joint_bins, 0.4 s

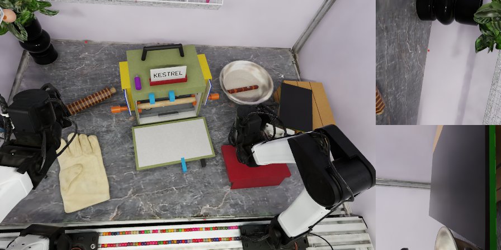R joints 18 105 33 52 68 101, 380 -342 106, 62 -77 -13, -20 1 -98, 41. L joints -9 64 37 2 -24 -102, 365 317 203, 88 28 -38, 36 14 92, 41. Camera 12 22 734, 44 -10 -89, -5 -99 9

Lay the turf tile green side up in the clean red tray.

128 147 136 140 140 137 112 128 128 128 128 128 128 113
